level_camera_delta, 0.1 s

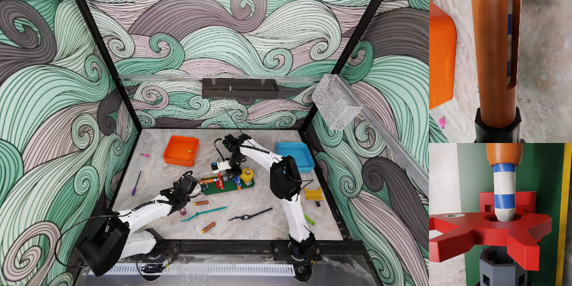R 80 816 459, -23 95 -21, -18 17 97, 29. L -157 819 406, -13 72 69, 14 70 -70, 26. Camera 887, 0 76 65, 100 -1 0

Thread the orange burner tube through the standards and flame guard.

R500500500500500500471 L508501500500500500474
